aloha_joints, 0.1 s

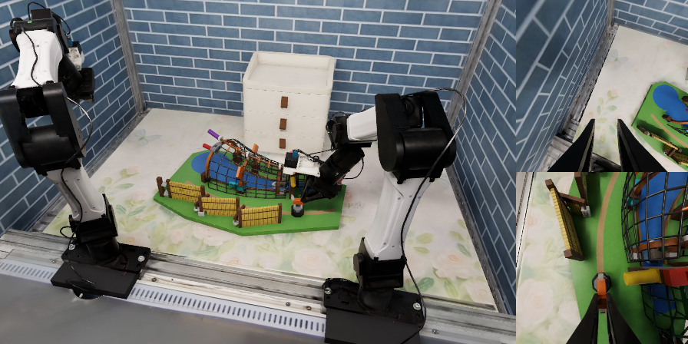R joints 18 90 52 -44 -31 -75, 243 -139 76, -4 53 -85, 100 7 0, 11. L joints 31 71 81 -67 7 9, 261 446 288, 53 19 -82, 35 -94 1, 31. Camera -467 -153 704, 77 15 -62, 20 -98 0
[0.546, 1.232, 1.422, -1.168, 0.119, 0.164, 0.34, 0.312, 1.573, 0.909, -0.763, -0.541, -1.306, 0.11]

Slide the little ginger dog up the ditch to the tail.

[0.546, 1.232, 1.422, -1.168, 0.119, 0.164, 0.34, 0.270, 1.586, 0.930, -0.820, -0.523, -1.400, 0.00]
